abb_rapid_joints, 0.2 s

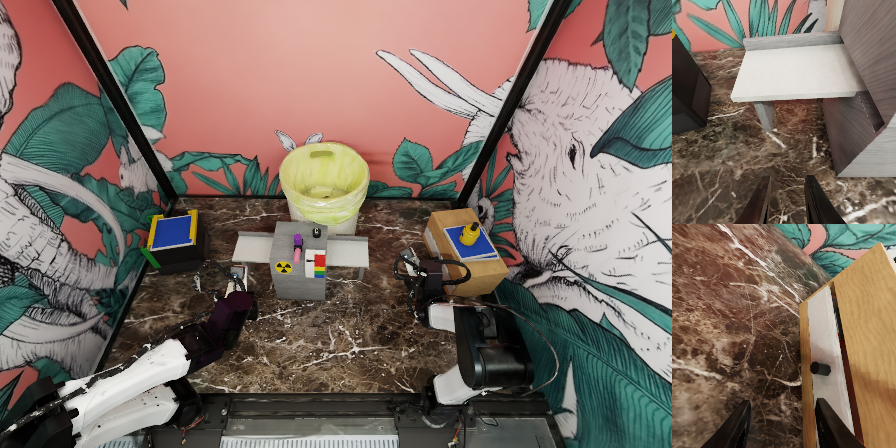R joints 2 88 25 30 13 -34, 378 -336 69, 83 -22 -52, 15 -81 57, 47. L joints -43 56 22 -1 -39 -17, 276 190 138, 89 1 -46, -3 -100 -9, 26. Camera -122 -35 904, 63 -3 -77, -1 -100 3
T_ROB_R: MoveAbsJ [1.5,88.2,25.3,30.3,12.9,-33.6], vmax, fine, tool0;
T_ROB_R: g_MoveTo 46.9;
T_ROB_L: MoveAbsJ [-42.6,56.1,22.5,-1.0,-38.9,-16.8], vmax, fine, tool0;
T_ROB_L: g_MoveTo 25.6;

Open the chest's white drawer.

T_ROB_R: MoveAbsJ [1.3,88.9,27.3,28.5,14.5,-40.5], vmax, fine, tool0;
T_ROB_R: g_MoveTo 46.0;
T_ROB_L: MoveAbsJ [-49.7,57.2,28.7,-12.2,-47.2,-25.7], vmax, fine, tool0;
T_ROB_L: g_MoveTo 24.8;
